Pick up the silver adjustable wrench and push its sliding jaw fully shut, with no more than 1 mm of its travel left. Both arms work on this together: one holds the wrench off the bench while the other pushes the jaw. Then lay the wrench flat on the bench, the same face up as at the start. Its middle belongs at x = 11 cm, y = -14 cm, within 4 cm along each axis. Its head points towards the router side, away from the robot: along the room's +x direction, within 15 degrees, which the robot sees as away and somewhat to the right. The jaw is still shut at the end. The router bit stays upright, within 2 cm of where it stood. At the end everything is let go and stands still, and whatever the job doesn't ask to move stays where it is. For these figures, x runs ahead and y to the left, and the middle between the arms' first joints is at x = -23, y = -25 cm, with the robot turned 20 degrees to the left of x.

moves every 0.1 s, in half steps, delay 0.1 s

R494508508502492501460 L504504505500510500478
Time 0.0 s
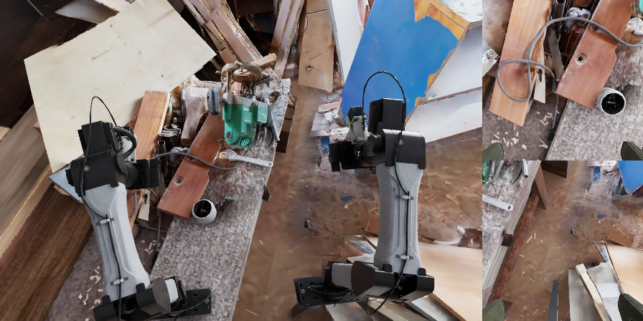C558 R569667353496587549600499510092 L432668341495589545599500511092

R486516513504486502460 L509508509500518500478
R471532530504474505472 L523520521501532498490
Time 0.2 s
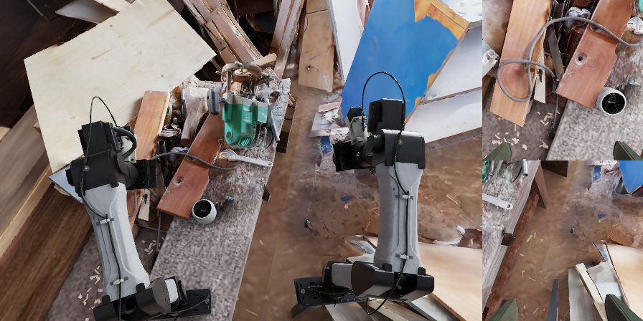C558 R569669353496588548599499511053 L432668342495589544600501508071

R456540540508466506489 L533530531501540498500
R456534536508470506495 L531526530502538496500
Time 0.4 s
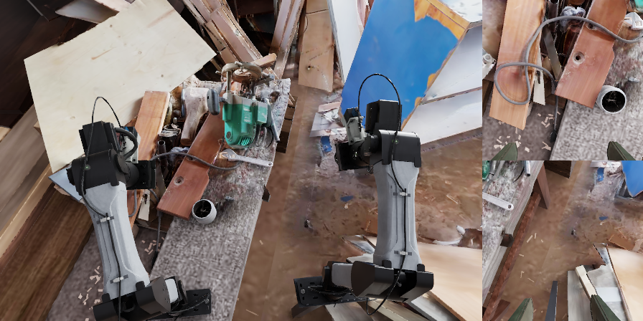C558 R568673357492587549599499517043 L433671343499590544600501501071

R447538535505468507500 L540528535502538496500
R444542541507466508500 L546532541504540497500
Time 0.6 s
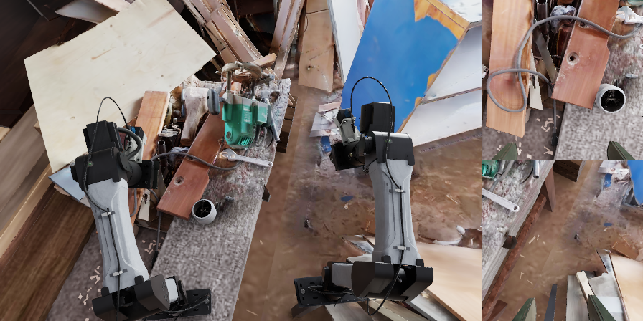C558 R565676359488586550597500523043 L435673346503590544600501492071

R443546542505466507500 L549534540502540496500
R442550541502466508500 L551538541500540496500
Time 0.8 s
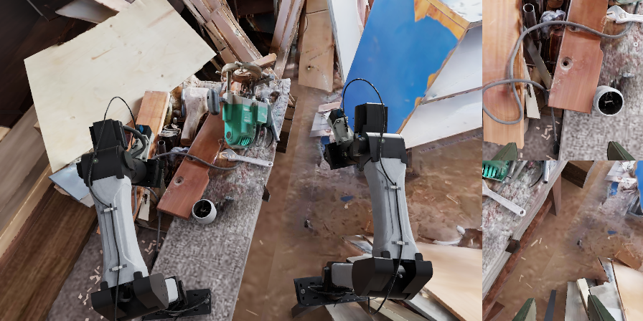C558 R561681363483585550595500531043 L438676349507590544598501482071

R441548543504464509500 L552538543502542496500
R443546540504466509500 L551536541503540495500
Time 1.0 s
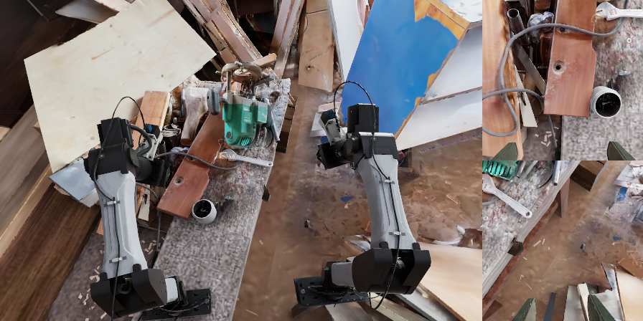C558 R558685367479584549593501538043 L441679352511590543596501473071

R440548540504466509500 L551538541503540495500
R437548541507464508500 L553538542503542495500
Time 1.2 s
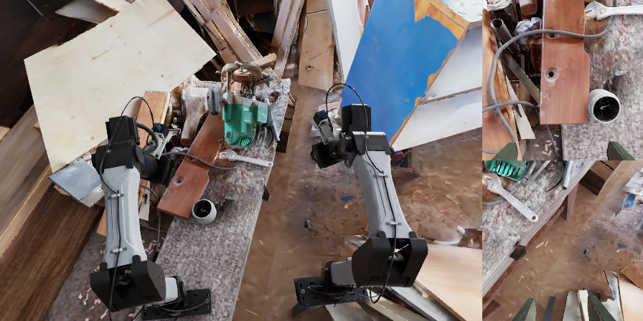C558 R554689371474584548590502544043 L444682356515590542593501464071

R441546539507466508500 L552538539502540496500
R442548537504464509500 L552538539500540496500
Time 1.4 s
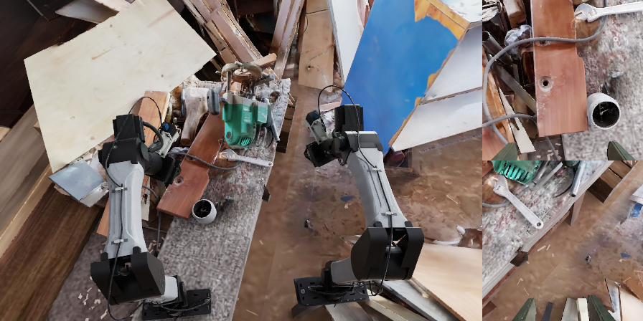C558 R550694375469582548586502551043 L448686359520590540589500455071

R440548540504464509500 L554538540503542495500
R439546538504464509500 L552534539503540495500
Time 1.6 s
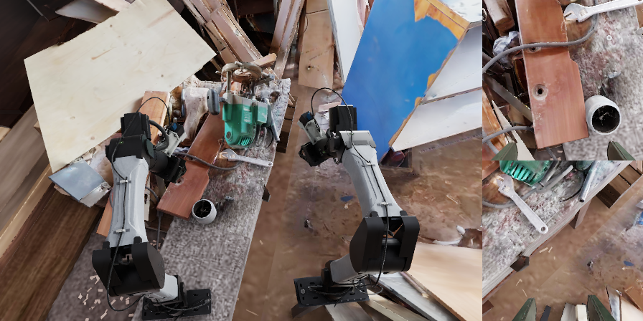C558 R547698379465581546582503557043 L451689362523590537585500447071

R437550537504464509500 L554534540503542495500
R437550537507462508500 L554534543505542496500
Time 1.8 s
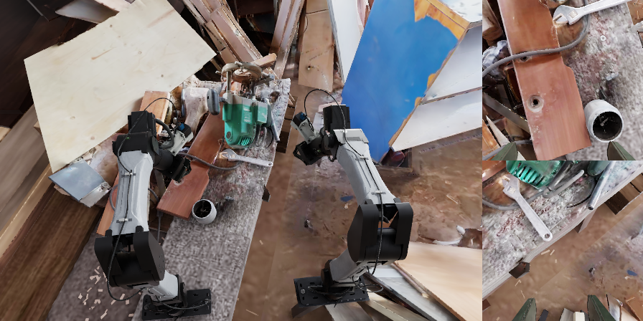C558 R543702383460581544577504563043 L454693364527590533580498439071

R441548534507464508500 L551526545507540495500
R438550531506464510500 L552520548510540494500
